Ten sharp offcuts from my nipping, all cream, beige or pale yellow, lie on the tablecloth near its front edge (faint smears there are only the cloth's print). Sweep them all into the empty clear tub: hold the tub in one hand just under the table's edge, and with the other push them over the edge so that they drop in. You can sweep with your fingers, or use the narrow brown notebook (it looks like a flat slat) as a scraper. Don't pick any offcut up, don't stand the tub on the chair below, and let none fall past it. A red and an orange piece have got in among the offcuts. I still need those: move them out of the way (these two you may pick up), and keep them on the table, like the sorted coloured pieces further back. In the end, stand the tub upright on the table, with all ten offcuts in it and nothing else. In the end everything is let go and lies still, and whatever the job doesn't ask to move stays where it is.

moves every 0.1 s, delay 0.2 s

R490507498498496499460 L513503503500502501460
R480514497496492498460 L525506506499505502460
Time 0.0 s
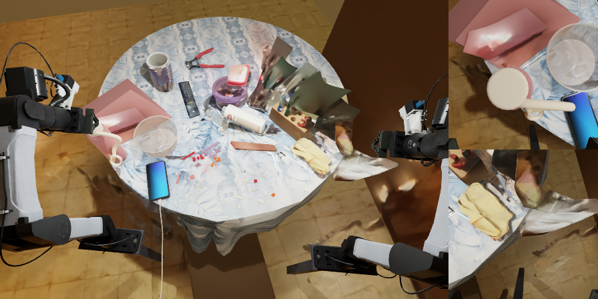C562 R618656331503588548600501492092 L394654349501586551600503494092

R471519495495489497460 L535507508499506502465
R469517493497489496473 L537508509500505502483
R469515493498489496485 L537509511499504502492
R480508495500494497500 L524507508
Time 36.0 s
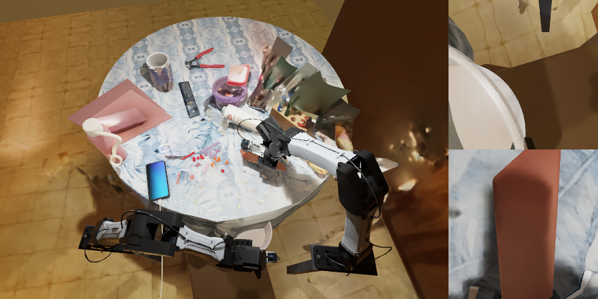C562 R539725352485597519537488592032 L527751270542590513496516401004

R497495501506504500490 L510508510
R495495506507502501490 L508507509499501503497
R495497506506501502490 L509507510
R495498504505500501490 L509507510
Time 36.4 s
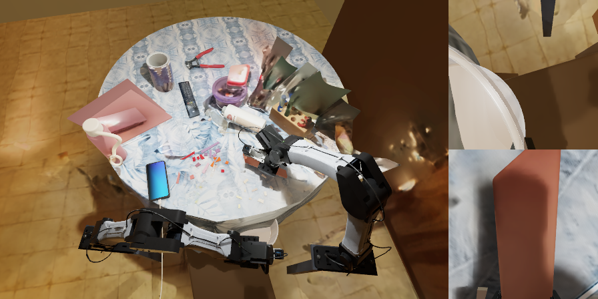C562 R541728348489597521542486590032 L532750272542590513495516401004

R495496504505500501490 L506508510
R494497505505500501490 L503510508499500503497
R494499505504500501490 L502512506499500503497
R495501504504500500490 L501512506499500503497
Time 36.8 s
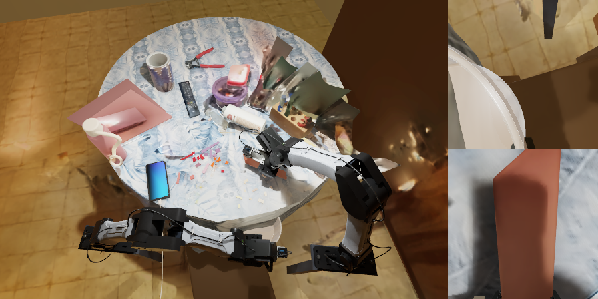C562 R541730349488597523543484589032 L535748274543590513495517402004

R495500503503500500490 L501513506499500503497
R496500503 L500512506499500503497
R496499503 L499510505
R496499503 L500506503
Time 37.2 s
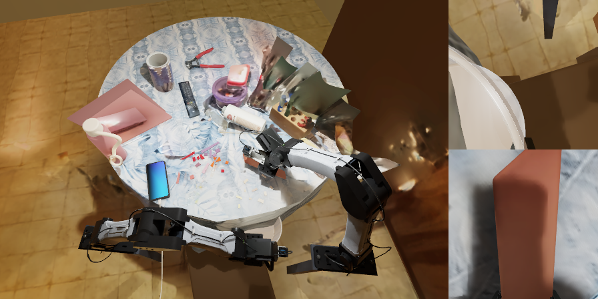C562 R541731349487596524544484589032 L535749274542590513494516402004

R496499503 L502501500
R496499503
R496499503
R498500502
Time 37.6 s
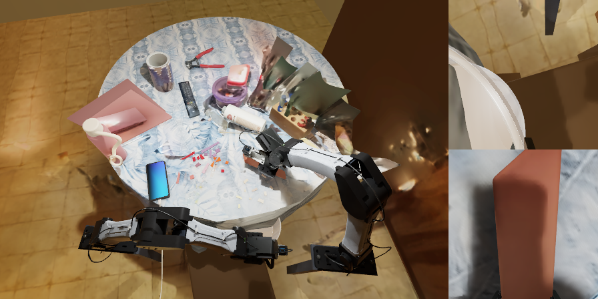C562 R541731349488596524544483588032 L535751275540591513494516401004

R499500502
hold
hold
hold
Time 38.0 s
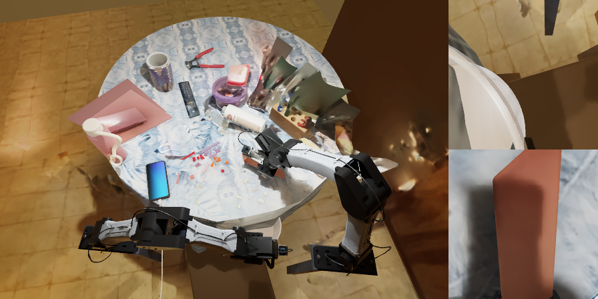C562 R540730349488596526543482588032 L535750275540591512494516401004

R497501496
R495502491
R492502483
R491502476
R490502470
R490502466
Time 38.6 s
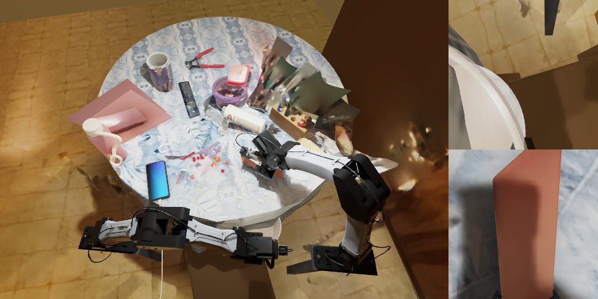C562 R538730348489595528543479588032 L535750275540591512494516401004

R491502466
R491502467
R491502467
R492502467
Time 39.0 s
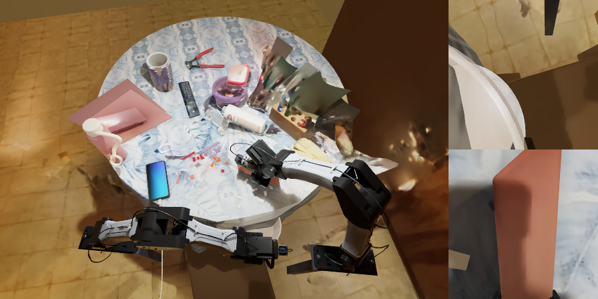C562 R534730340489595529542478588032 L535750275540591512494516401004

R492502467
R492502467
R492502467
R492502467
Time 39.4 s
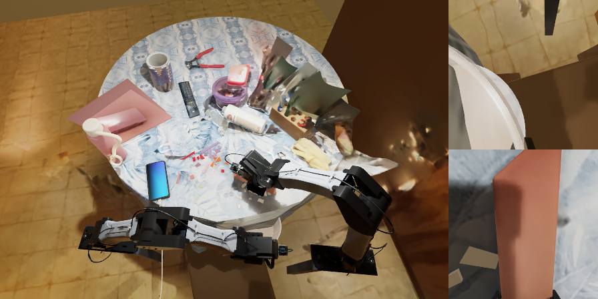C562 R530730333489595529542478588032 L535750275540591512494516401004

R494502469
R496502472497501500490
R497502473497501500490
R497502473497501500490
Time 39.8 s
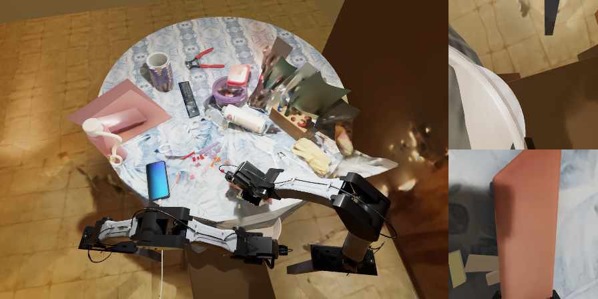C562 R525730325488595530542478588032 L535750275540591512494516401004

R497502472496501500490 L497500499
R498502473496501499490 L494500499
R498502473496501499490 L489500498
R497502474497501499490 L484501496
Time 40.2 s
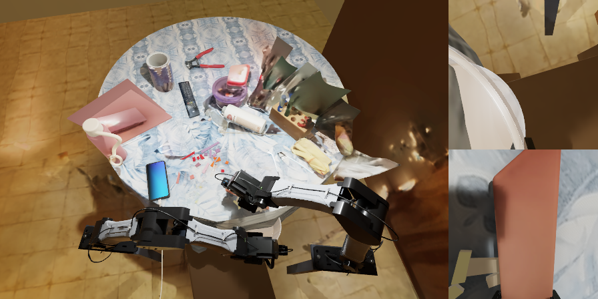C562 R521730318488594530542477588032 L535750275540591512494516401004

R496502474497501500490 L477499494
R497502476497501499490 L476492492
R498502477497501499490 L474484491499499497497
R497501478 L474479488499499495497
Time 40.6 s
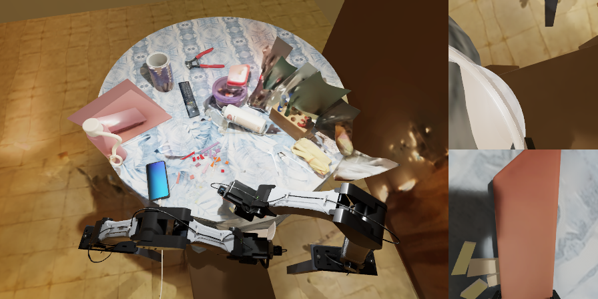C562 R518730310487595529542479588032 L529755276537592513494516401004

R496502477497501499490 L472480484500500495497
R495502478496501500490 L470483484500500496497
R496501485497501500490 L479486489500500497497
R496501486497501500490 L481486492501499497497
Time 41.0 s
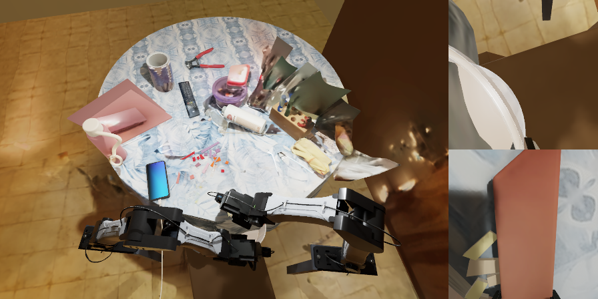C562 R516730304487595528542479588032 L520754273538592512494515401004

R496501487497501500490 L483486492501499496497
R495501487497501500490 L482485491501499496497
R494501486496501500490 L487485492501499496497
R493500486496500500490 L491486494501499496497
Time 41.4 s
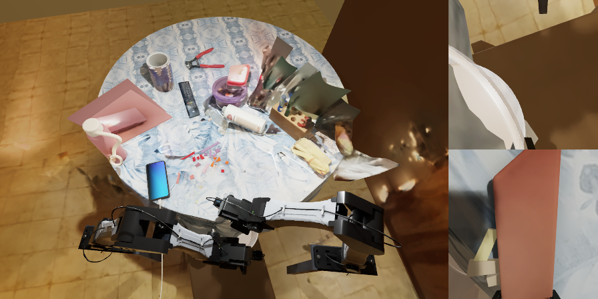C562 R515731300487595527543481588032 L513754271537592511493514401004

R493500487496500500490 L493487495501499496497
R493500487496500500490 L494487495501499496497
R493500488497500500490 L495487495502499496497
R493500488 L495486496502499496497
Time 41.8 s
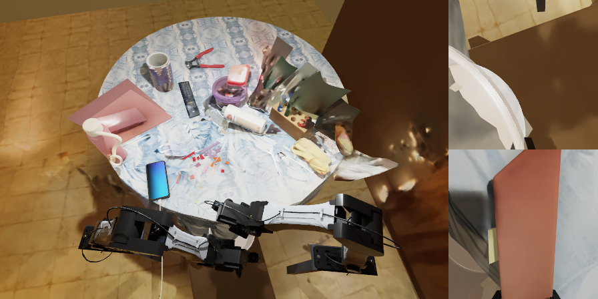C562 R514731296487596526544482588032 L510754269537592511494514401004

R493500488 L495486496501499496497
R495500492 L496487497501499496497
R497500495 L498487498501499496497
R498500497 L499487498501500496497
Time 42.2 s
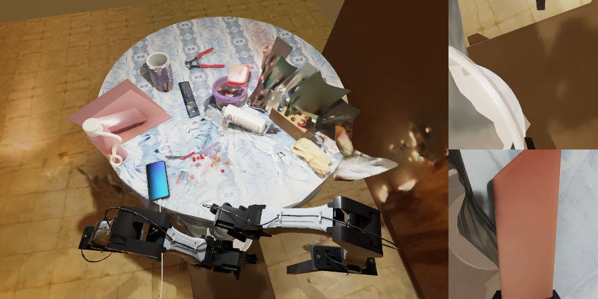C562 R512731293486596525544483588032 L508754269537592511494514401004

R498500497 L499487498501500496497
R498500497 L499487498501500496497
R498500497 L500489498501500497497
R498500497 L500494499
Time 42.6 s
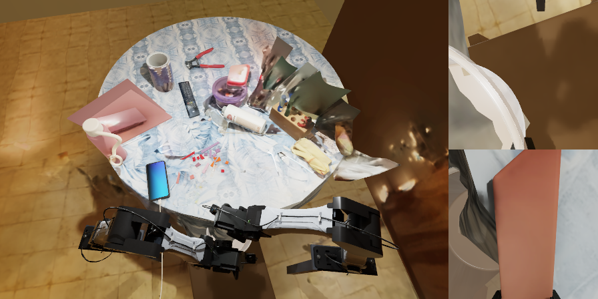C562 R512731293486596525544483588032 L508753268538592511494514401004

R498500497
R498500498 L498501501
hold
hold
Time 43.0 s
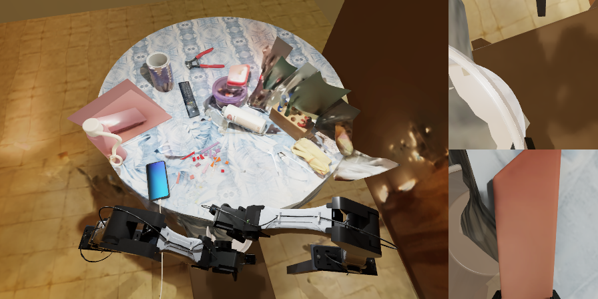C562 R512731293487596525544483588032 L508750268540591512495515401004

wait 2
R501487501 L503500487
R501473501 L504501475
R502468515500498502490 L507502465
R500465530500496506490 L511502464
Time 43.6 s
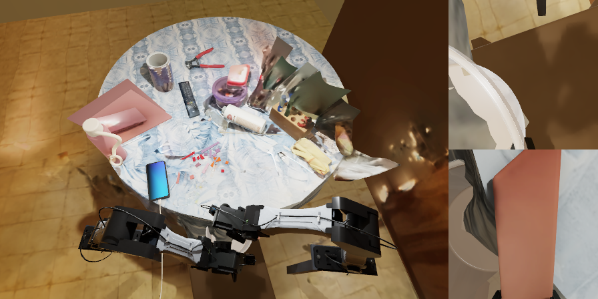C562 R513730292489597522543484589032 L507751266540591512494516401004

R501464538501495507490 L512505470
R504469545501494506490 L507507475501497502497
R505476545501492506490 L505506478501497503497
R508481546500491505490 L507502477501497502497
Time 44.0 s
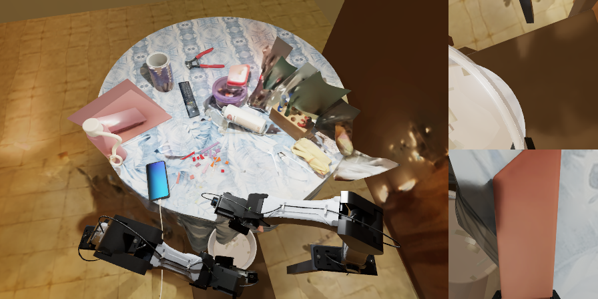C562 R514725298490598519541487590032 L510748254542590510493515401004

R505483533501492505490 L507503484
R503484533502492505490 L505492492
R504486537501492504490 L502481500501498502497
R506487545501492504490 L505467501
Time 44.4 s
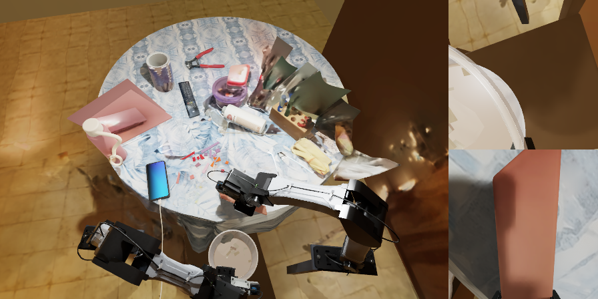C562 R518723311487598516537490592032 L510746247541590511493515401004

R506491536501493503490 L512465497499499497497
R509497533500492501490 L517457496499499494497
R509498534499492501490 L512456497499499496497
R509496543499492502490 L509452498
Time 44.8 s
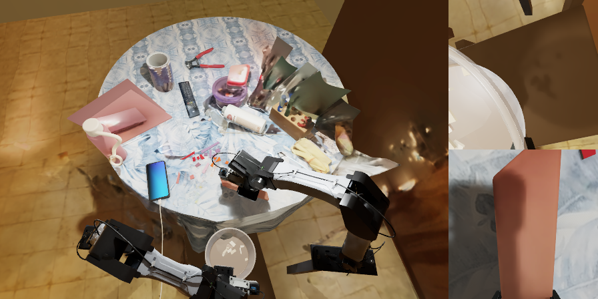C562 R520721322483597515533491594032 L508740248538592513494516402004

R508495534500494502490 L512461497499500496497
R508495533500493502490 L513459496499500495497
R508495535499492502490 L509459498
R509496543499491503490 L509452498
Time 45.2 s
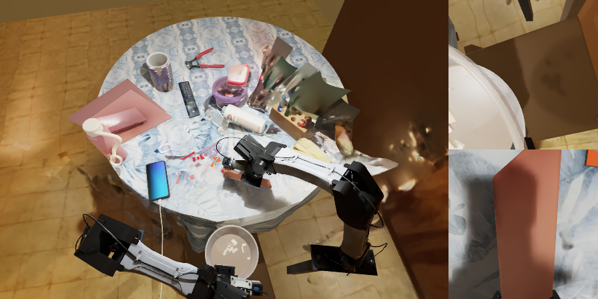C562 R522721333483598511528494596032 L509728248538591513494516401004

R509496535500493503490 L512459496499500496497
R509496533500493502490 L510462503499499496497
R508495535500492502490 L504466512499498498497
R509496543500492503490 L501464518499497498497
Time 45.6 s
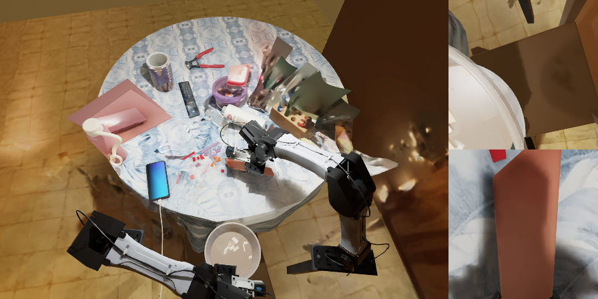C562 R525721344481598508523497597032 L509716248538591513495516401004

R510496534500494503490 L506468514499497496497
R510496533500493503490 L505478524499496496497
R509495535500492503490 L500489534500495498497
R509496543500492503490 L494496545500493500497
